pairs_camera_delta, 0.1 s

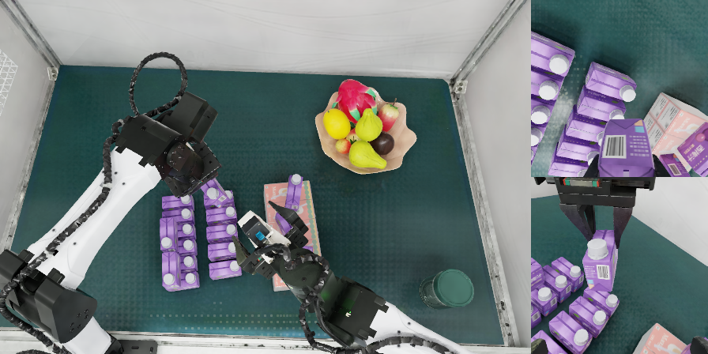R -19 87 716, -57 -56 61, 73 -69 5, 89. L -126 4 781, 15 22 96, 80 -59 2, 29. Camera 907, 2 -39 -92

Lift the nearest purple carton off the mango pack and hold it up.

R: position x=+34 y=+34 z=+17 rotation rx=-3.1 ry=+2.5 rz=+11.4 | L: position x=-31 y=-1 z=+9 rotation rx=-0.9 ry=-1.3 rz=+8.3 grip=-5
